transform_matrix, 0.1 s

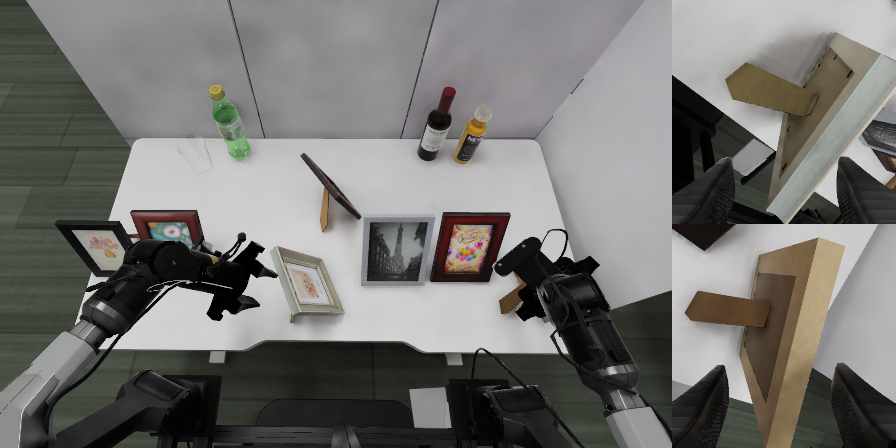R 204 -381 210, 35 -38 -86, 52 -68 51, 54. L 188 143 197, 10 -47 -88, 79 -50 35, 54. Camera 3 -5 848, 44 2 -90, 3 -100 -1
right matrix: 0.778 0.521 0.351 0.204 0.627 -0.683 -0.376 -0.381 0.044 0.512 -0.858 0.210; gripper: 0.054
left matrix: 0.601 0.793 0.097 0.188 0.732 -0.497 -0.465 0.143 -0.321 0.351 -0.880 0.197; gripper: 0.054

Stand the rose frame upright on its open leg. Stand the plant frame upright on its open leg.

right matrix: 0.863 0.342 0.371 0.208 0.474 -0.802 -0.363 -0.387 0.174 0.490 -0.855 0.222; gripper: 0.055
left matrix: 0.761 0.628 0.163 0.199 0.623 -0.636 -0.455 0.136 -0.182 0.448 -0.875 0.207; gripper: 0.055
